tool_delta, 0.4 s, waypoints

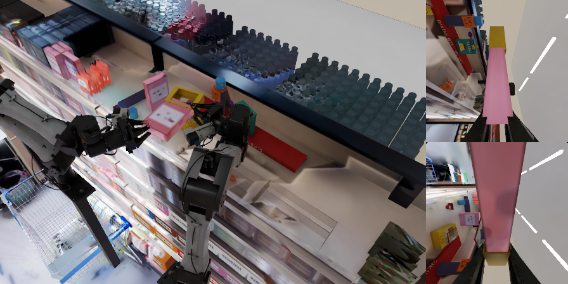R -59 743 779, -79 0 61, 1 -100 1, 36. L -190 743 708, 89 0 45, -1 -100 1, 21. Camera 1023, 0 75 66, 100 0 0

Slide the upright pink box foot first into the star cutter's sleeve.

R499502500500499499464 L496498510501514501479
